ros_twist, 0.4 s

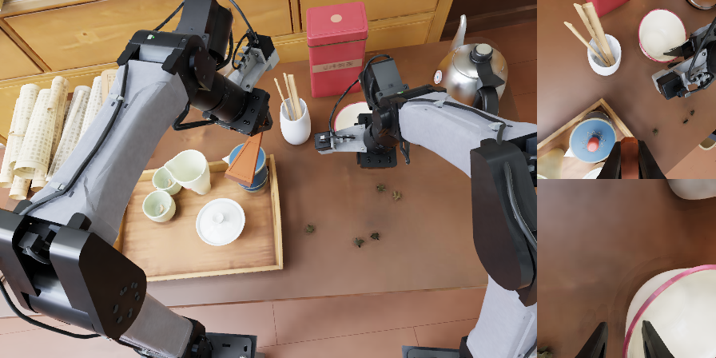R 403 -76 37, 28 18 -94, 95 5 29, 33. L 364 107 204, 26 -36 -90, -46 -86 21, 15. Camera 5 -4 714, 44 16 -89, 7 -99 -15

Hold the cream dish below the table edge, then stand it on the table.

right_twist: {linear: {x: 0.001, y: 0.000, z: 0.000}, angular: {x: -0.01, y: -0.01, z: 0.00}}
right_gripper: {position: 0.000}
left_twist: {linear: {x: 0.000, y: 0.000, z: 0.000}, angular: {x: 0.00, y: 0.00, z: 0.00}}
left_gripper: {position: 0.000}
